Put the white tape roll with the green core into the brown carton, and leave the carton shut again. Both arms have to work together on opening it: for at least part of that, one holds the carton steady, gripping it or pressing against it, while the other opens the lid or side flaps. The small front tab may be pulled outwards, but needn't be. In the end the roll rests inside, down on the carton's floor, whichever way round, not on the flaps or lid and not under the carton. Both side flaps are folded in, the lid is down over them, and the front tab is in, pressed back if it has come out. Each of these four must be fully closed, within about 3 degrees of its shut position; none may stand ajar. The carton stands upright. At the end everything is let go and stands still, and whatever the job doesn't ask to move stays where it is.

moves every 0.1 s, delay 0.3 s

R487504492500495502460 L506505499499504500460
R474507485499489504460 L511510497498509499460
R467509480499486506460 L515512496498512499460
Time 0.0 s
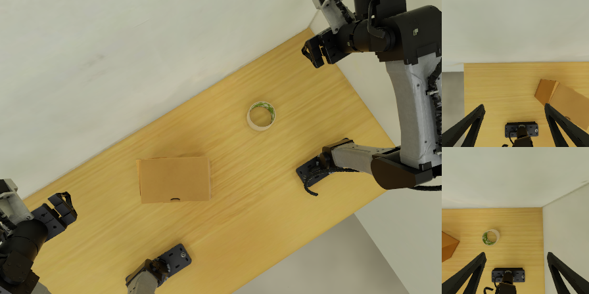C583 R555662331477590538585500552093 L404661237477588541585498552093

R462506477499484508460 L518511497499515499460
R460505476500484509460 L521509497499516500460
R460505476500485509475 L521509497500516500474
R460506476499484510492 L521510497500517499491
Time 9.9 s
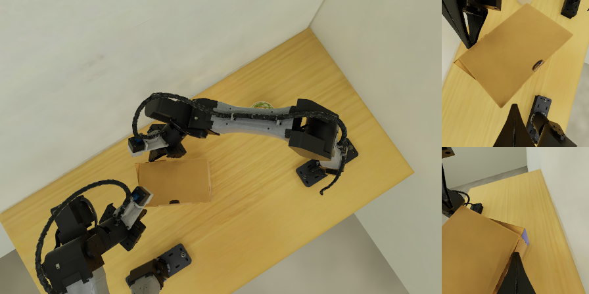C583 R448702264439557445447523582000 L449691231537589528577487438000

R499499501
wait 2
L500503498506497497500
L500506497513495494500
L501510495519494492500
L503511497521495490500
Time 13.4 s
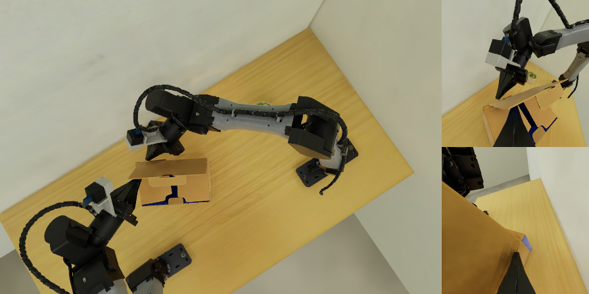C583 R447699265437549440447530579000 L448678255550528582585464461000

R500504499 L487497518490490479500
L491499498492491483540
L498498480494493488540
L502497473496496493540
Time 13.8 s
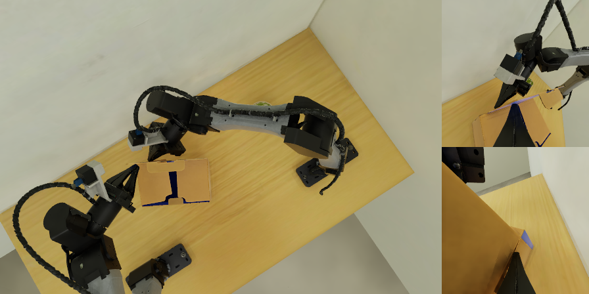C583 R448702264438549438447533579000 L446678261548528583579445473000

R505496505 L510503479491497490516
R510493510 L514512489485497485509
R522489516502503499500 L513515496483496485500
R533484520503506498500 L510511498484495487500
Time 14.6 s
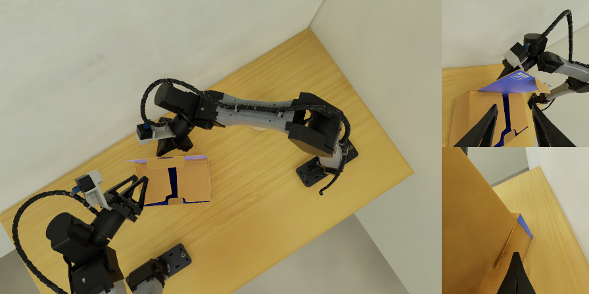C583 R455703269440552440452537580000 L449679254547534581565424495054

R538496525508515492500 L505503502488493492500
R540496528509517491538 L506503502487492492500
R540495529510518491538 L506505501486491491500
R537496526509516491524 L505505501487491492500
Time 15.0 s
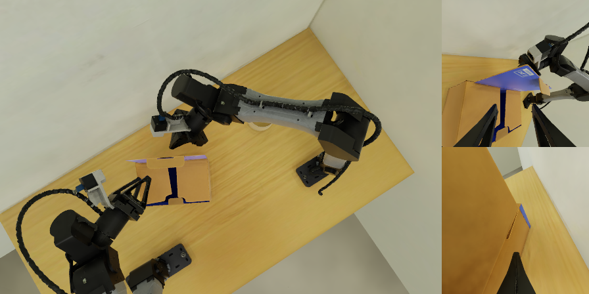C583 R464698274437556447460535585000 L451680253547540579558419506054

R538501527509517491500 L504504501487490493500
R540505527508517490500 L504504501487490493500
R543507526508517490500 L504503501487490493500
R543506526509517490500 L504504501487489493500
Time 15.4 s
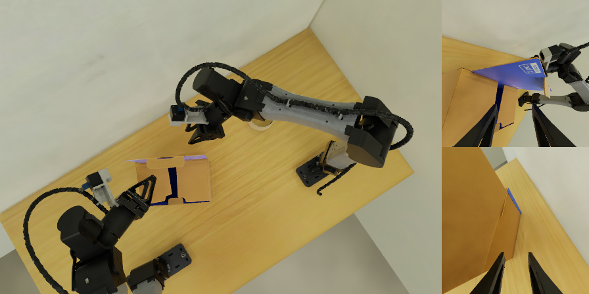C583 R476697281435565461476532592037 L455681252547546575550416520054

R544506526509517491500 L504505501487489494500
R545507526509517490500 L504506501486488494500
R533505520507513493500 L501504502490490496500
R532505520507513493500 L500505502492491497500
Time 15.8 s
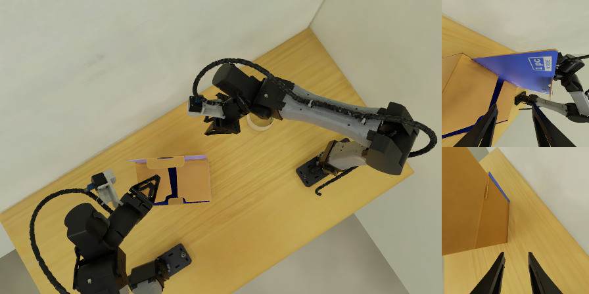C583 R488700288436573474494528596037 L458682251546552572542416534054

R536507521508513492500 L500506503492491497500
R544509524508516490500 L503507503492492497500
R533504519507512493500 L501505503494493498500
R533504518508512493500 L500506504496494499500
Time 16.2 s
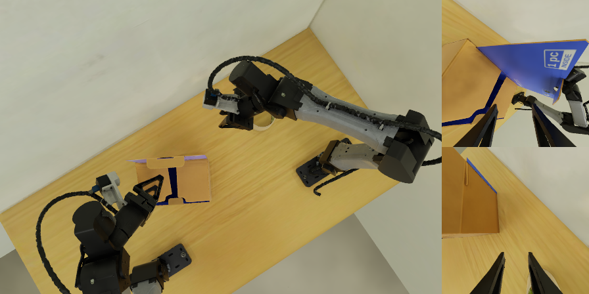C583 R498702293440578486508523597037 L460683251544558569536418546054

R536507520508513492500 L500508505498495500500
R545509523508515490500 L503511505499496500500
R535505518507512492500 L501510505500497501500
R534506518507511492500 L499508505500497501500
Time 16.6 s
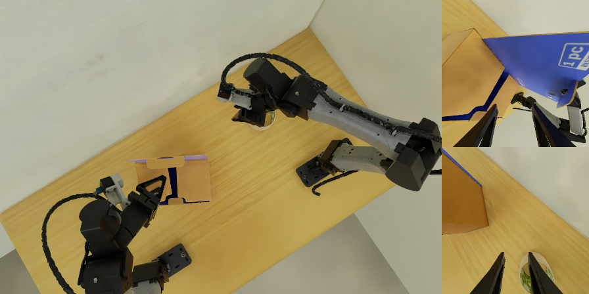C583 R508704299444583496521518596037 L461685250543561567531421552054

R537509518507512491500 L497504506501497501500
R542511521508513491500 L498503506502498501500
R536508517508510492500 L498503506
R528509514507507494500 L498503506
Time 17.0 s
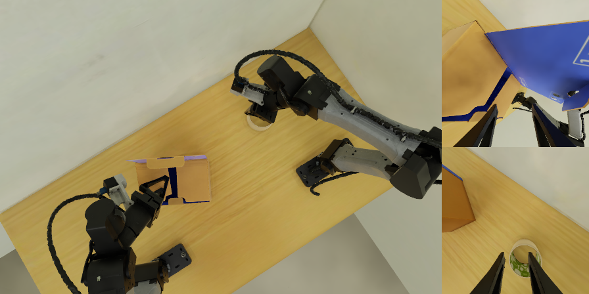C583 R518706304450587506534512593037 L462686250542562566530421554054

R523511512506505495500 L498503505
R521512511506504495500 L499502503
R516508511507503497500 L499501502
R511504511507502498500
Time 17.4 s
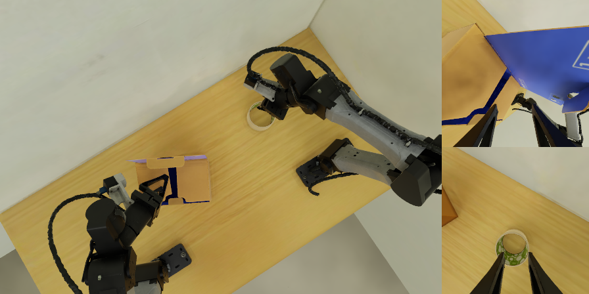C583 R527710308457589514544507589037 L462687251542561567530421553054

R509503511507501499500
R507503510507501500500
R507505508506501500500
R506505508506500500500
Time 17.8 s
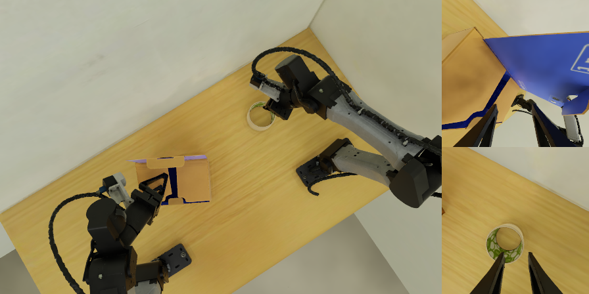C583 R532714309461591515547506588037 L462687251541561568530420553054

R505503508506500500500
R503500508506500500500
R502499506505500500500
R502498506505500500500
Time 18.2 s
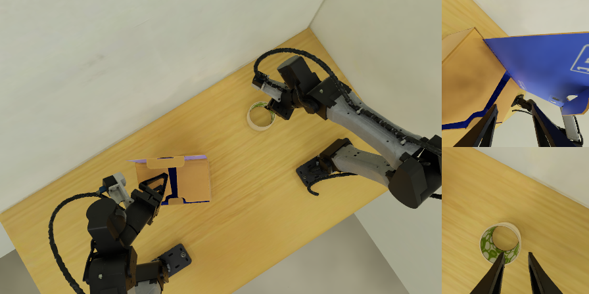C583 R534717310462591516548505588037 L462687251541561568530420553054

R503498505504500500500
R503499505504500500500
R503499504504500500500
R502498503504500500500
